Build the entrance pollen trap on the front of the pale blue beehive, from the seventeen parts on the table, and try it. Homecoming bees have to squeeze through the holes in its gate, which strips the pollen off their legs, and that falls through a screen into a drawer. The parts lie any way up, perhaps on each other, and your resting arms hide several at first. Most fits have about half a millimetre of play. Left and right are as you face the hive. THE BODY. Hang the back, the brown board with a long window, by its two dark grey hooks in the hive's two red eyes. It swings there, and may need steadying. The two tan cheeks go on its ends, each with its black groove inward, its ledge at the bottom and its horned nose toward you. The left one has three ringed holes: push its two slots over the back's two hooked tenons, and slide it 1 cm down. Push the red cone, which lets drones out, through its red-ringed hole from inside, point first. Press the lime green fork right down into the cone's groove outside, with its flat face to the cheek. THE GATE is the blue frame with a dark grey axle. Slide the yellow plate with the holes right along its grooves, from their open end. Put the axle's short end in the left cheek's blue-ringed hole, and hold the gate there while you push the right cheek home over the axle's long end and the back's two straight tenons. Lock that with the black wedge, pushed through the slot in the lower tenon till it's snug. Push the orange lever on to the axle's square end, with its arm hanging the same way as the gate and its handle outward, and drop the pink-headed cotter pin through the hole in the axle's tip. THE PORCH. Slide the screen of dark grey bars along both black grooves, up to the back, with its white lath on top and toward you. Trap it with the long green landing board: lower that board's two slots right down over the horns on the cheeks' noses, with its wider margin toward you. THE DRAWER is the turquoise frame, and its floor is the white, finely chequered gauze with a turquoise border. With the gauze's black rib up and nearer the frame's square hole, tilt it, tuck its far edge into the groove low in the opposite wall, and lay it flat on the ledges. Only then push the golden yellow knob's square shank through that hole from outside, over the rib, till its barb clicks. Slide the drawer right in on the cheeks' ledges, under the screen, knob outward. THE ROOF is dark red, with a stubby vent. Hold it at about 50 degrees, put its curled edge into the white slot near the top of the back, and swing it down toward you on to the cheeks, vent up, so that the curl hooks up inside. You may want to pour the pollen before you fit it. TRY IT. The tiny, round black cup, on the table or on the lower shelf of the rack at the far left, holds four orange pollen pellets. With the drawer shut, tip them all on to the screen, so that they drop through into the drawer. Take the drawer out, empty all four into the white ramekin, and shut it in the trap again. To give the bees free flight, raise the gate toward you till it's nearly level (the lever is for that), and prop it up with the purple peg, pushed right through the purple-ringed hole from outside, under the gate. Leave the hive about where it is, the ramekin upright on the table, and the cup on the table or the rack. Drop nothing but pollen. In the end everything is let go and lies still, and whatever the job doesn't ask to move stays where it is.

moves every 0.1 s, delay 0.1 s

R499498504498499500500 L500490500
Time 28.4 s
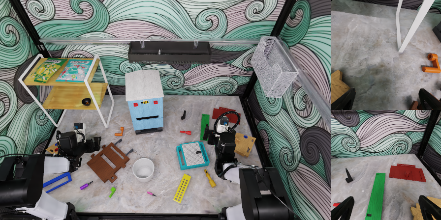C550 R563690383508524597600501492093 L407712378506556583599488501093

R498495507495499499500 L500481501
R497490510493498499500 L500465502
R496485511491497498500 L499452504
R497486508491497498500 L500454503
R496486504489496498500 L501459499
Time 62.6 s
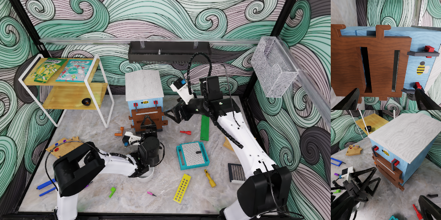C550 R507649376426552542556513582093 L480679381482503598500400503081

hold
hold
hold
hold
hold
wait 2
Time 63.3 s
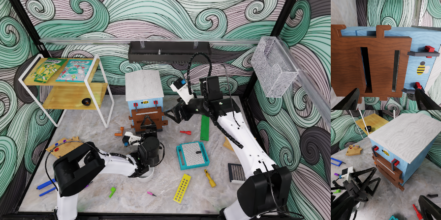C550 R507649376426552542556513582093 L480679381482503598500400503081

hold
hold
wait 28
L498499500497501504460
L496498499496501508460
L491495497493502514472
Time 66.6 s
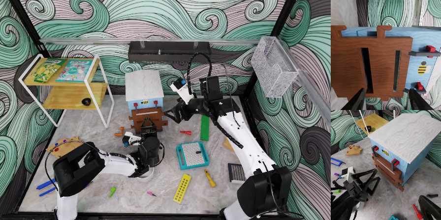C550 R507649376426552542556513582093 L479679380482505598504400505041

L488492496491503519494
L485494496489504523500
L483497496488504526500
L479504497487503528500
L476508498486503529500
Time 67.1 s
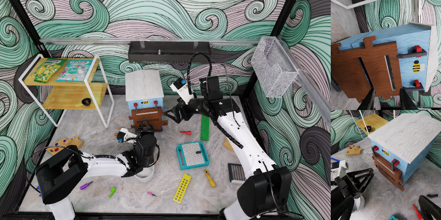C550 R507649376426552542556513582093 L475676378486511598525404514036

L474509498485503529500
L473509497485503529500
L472510495484503529500
L471512494484503529500
L470513492483503529500
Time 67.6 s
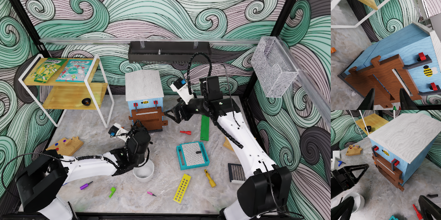C550 R507649376426552542556513582093 L466677376484522596553420527036

L468514491483504528500
L467514489483504528500
L466514487482504528500
L466514485482505527500
L466514484481505527500
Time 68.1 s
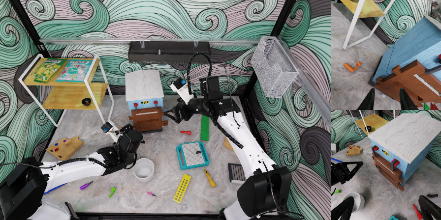C550 R507649376426552542556513582093 L455679372480534592575445536036

L464516482481505526500
L464516480480505526500
L463518477479506526500
L463517476479506526500
L463518477478506525500
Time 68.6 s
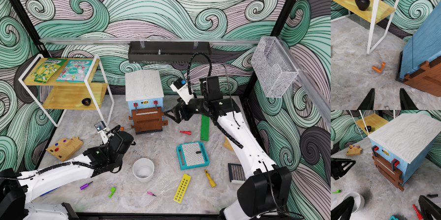C550 R507649376426552542556513582093 L443683364475546585589476539036

L464518479478507524500
L467520489476507522500
L469520497475507521500
L472520505475508519500
L477517510475510517500
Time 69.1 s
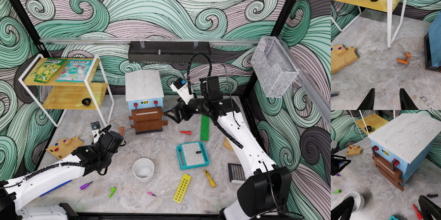C550 R507649376426552542556513582093 L430689361467561572593508535036

L478516512475511514500
L478515511474512512500
L477516510474513510500
L476516508474514508500
L475517507474515506500
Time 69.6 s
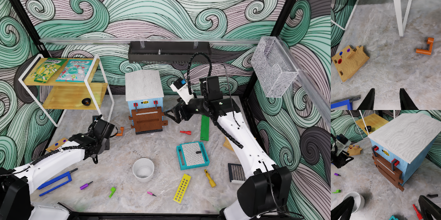C550 R507649376426552542556513582093 L420696365465576555594529519036

L474517506473515504500
L473517505474516502500
L473517503474517500500
L472517500475519496500
L472517499475519494500
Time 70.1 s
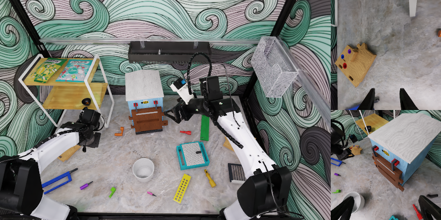C550 R507649376426552542556513582093 L407702367470589534594533496036

L471516498477520491500
L471515498479521488500
L469511502483522485500
L467508507487522483500
L478504508492518486500
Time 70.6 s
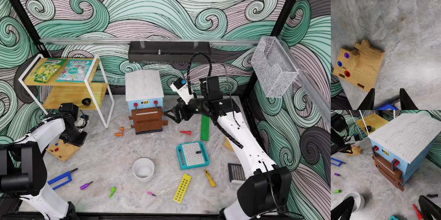C550 R507649376426552542556513582093 L390706369490598516595515471036

L479503508496517485500
L477502508498516484500
L474501511500515484500
L472502508501513486500
L481502505502512488500
